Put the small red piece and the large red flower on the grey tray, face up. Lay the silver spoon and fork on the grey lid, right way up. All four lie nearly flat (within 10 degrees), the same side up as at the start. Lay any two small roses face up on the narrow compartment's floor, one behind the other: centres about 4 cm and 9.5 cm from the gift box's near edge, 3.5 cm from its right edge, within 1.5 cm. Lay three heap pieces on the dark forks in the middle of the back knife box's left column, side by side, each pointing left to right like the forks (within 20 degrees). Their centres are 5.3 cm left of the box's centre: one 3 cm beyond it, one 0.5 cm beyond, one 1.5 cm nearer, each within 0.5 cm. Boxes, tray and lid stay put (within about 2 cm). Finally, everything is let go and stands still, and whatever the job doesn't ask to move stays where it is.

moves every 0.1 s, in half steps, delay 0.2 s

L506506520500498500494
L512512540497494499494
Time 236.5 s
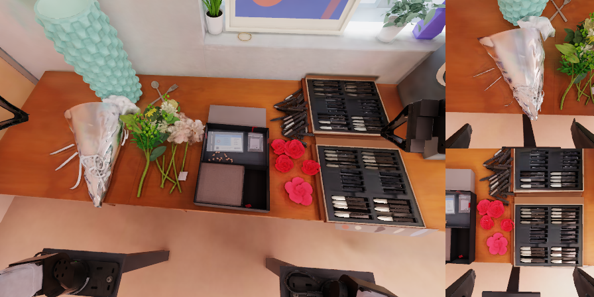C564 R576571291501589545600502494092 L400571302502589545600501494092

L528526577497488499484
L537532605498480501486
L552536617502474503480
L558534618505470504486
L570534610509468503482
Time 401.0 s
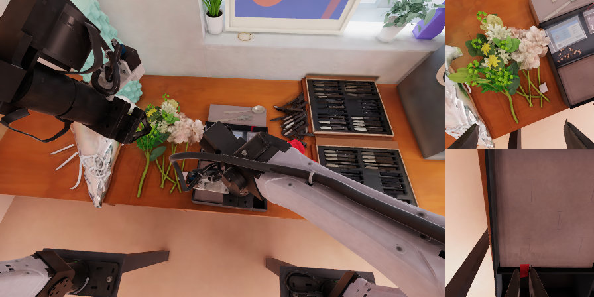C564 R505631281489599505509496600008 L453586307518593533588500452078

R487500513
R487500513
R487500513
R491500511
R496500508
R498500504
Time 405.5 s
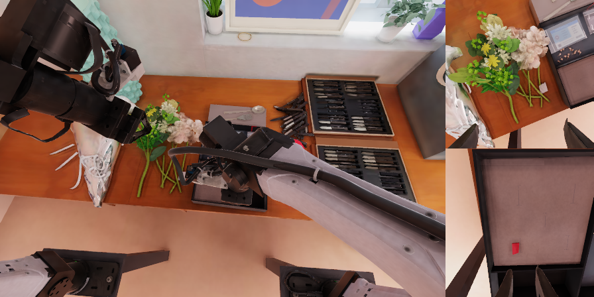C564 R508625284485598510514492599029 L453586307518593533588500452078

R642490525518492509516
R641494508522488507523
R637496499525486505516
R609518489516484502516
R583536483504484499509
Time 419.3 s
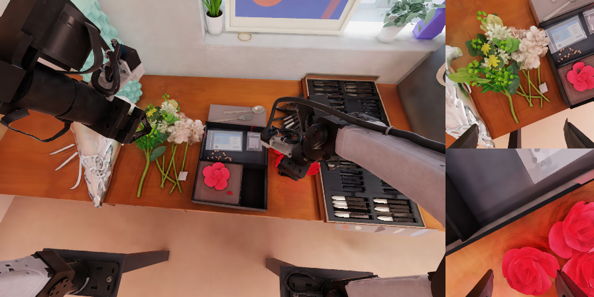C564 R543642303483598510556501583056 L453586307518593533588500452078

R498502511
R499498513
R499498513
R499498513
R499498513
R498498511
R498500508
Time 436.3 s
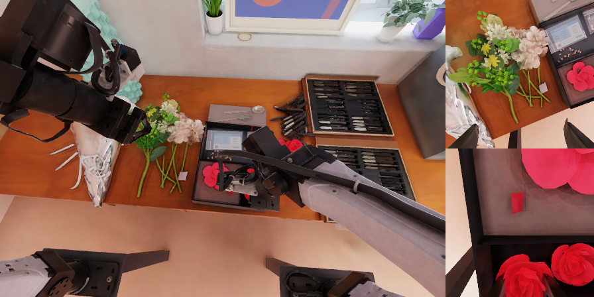C564 R519638281482598505512498599031 L453586307518593533588500452078

R500516500
R500508500
hold
hold
R498498504501498502514
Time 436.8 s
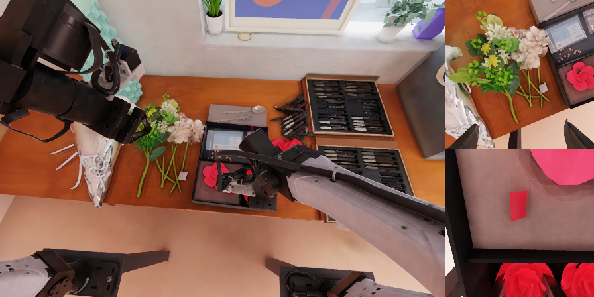C564 R519642281484599501512501599031 L453586307518593533588500452078

R499498503501500502512
R498498501500498500507
hold
hold
hold
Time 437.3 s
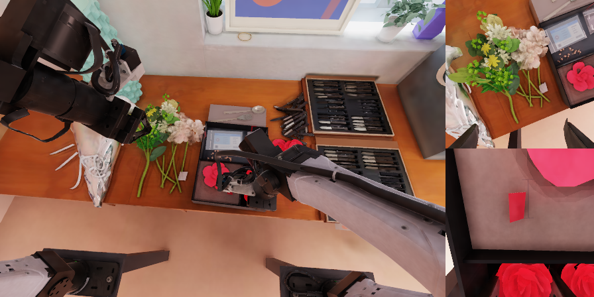C564 R519642281484599501512501599042 L453586307518593533588500452078

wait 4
R498498504
R498498504
R498496504
R498496504
R496496505
R496496505
R498496504
R499496503
hold
hold
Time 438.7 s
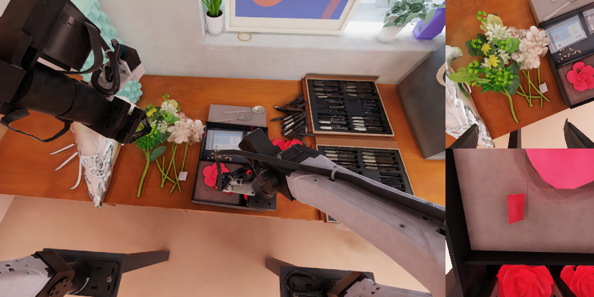C564 R519642281484599502512500599042 L453586307518593533588500452078

R498480504506502506500
R496460505511502509500
R497428507519502514500
R497404507527502518500
R507400517527516518500
R515406526521530517500
R536412539512556514510
R550412553505578514510
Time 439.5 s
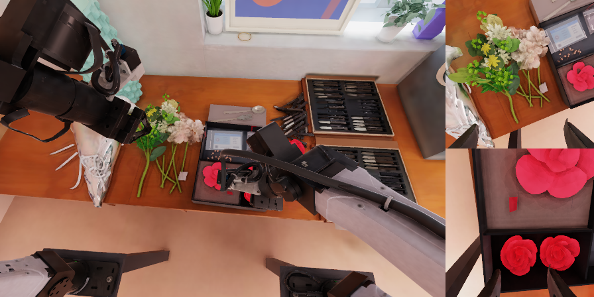C564 R519624283475595517518488598044 L453586307518593533588500452078

R563410557505592514513
R569408555506598515508
R576406545507600517511
R578404541509600520507
R582406532510600522510
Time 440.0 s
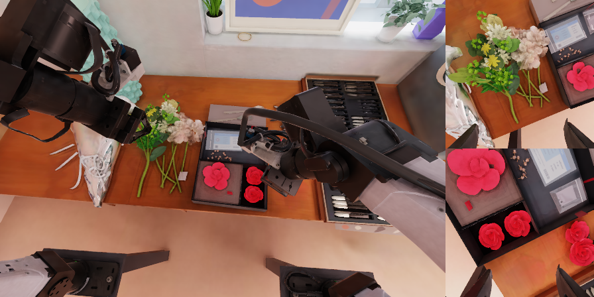C564 R529609292480594529562490578063 L453586307518593533588500452078

R584408525510600522507
R578418515509590520509
R570426511511582519506
R554444505508564516500
R543456502508550512500
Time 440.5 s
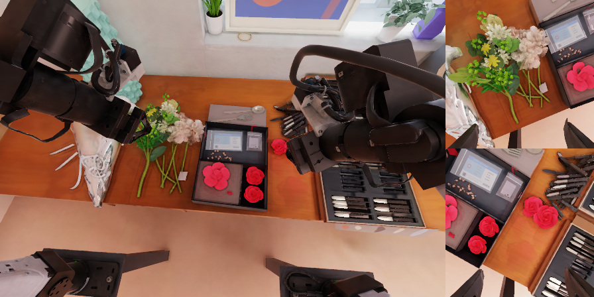C564 R545592297490590542596497529078 L453586307518593533588500452078

R529474500507532507500
R519482499505522504500
R515486497506514501500
R513488498506512501500
R513488498504510499500
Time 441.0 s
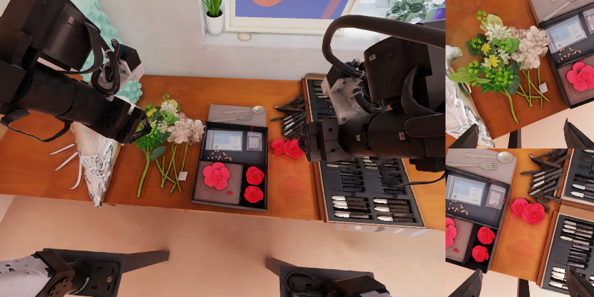C564 R547589297492590544599501516078 L453586307518593533588500452078

R513488498504510499500
R512490499504508499500
R507492500503506501500
R504496499
hold
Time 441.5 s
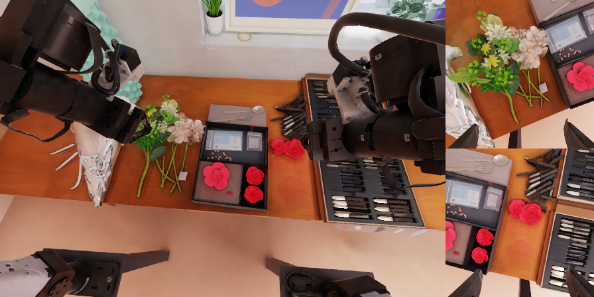C564 R549588297494589546599501512078 L453586307518593533588500452078

hold
hold
hold
hold
hold
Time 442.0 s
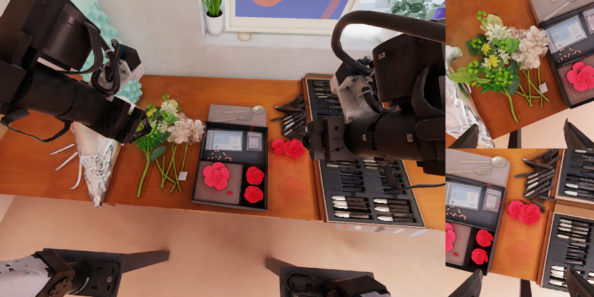C564 R549588297494589546599501511078 L453586307518593533588500452078

hold
hold
hold
hold
hold
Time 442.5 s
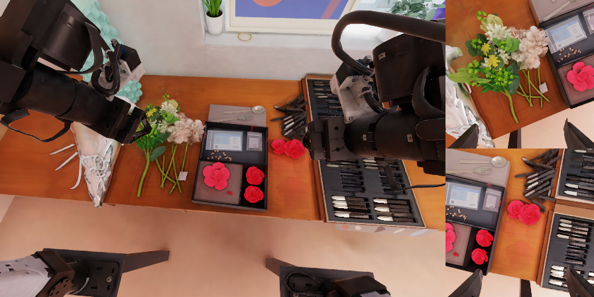C564 R549588297494589546599501511078 L453586307518593533588500452078

hold
hold
hold
hold
hold
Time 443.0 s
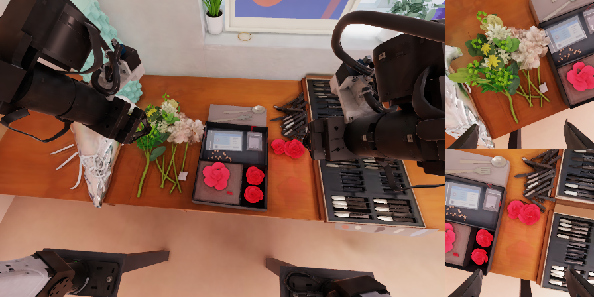C564 R549588297494589546599501511078 L453586307518593533588500452078

done
